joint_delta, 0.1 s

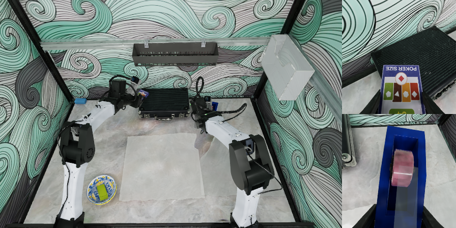R joints 19 108 78 -28 29 20, 464 -237 134, 61 -31 -73, -25 -95 19, 56. L joints -13 136 115 -14 14 11, 626 116 147, 72 -42 -56, -51 -86 0, 53. Camera -131 -61 896, 65 1 -76, 0 -100 -1

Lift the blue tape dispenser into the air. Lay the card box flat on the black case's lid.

R498465448600395416459 L477590584483476486459
